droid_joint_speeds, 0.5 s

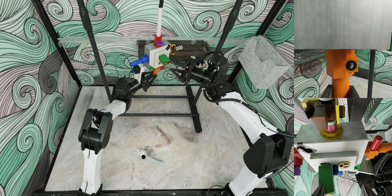R joints 16 103 96 3 -41 91, 484 -61 417, 56 83 -3, -6 1 -100, 46. L joints -16 127 89 57 43 -14, 540 27 313, 46 -85 26, -88 -48 0, 21. Camera -52 74 844, 63 -1 -78, -1 -100 1

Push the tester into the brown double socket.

[-0.03, -0.10, -0.12, 0.02, -0.03, 0.01, 0.53, 0.01, 0.01, 0.02, -0.01, 0.03, 0.00, 1.00]
